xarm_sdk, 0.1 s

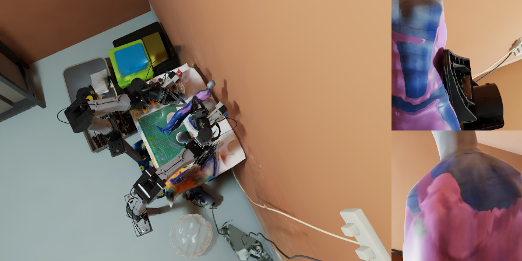R 438 122 331, 11 99 8, 26 5 -96, 54. L 370 134 339, 69 -71 17, -33 -9 94, 92. Camera 272 -289 1450, 10 25 -96, 93 -36 0
right.set_servo_cartesian([437.9, 121.9, 330.8, -85.4, -14.9, -7.5])
right.set_gripper_position(496)
left.set_servo_cartesian([369.8, 134.0, 338.7, 79.6, -17.4, 47.4])
left.set_gripper_position(850)

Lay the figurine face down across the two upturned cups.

right.set_servo_cartesian([445.4, 119.6, 332.4, -89.8, -24.3, -10.4])
right.set_gripper_position(117)
left.set_servo_cartesian([343.6, 154.4, 331.2, 79.7, -17.0, 46.8])
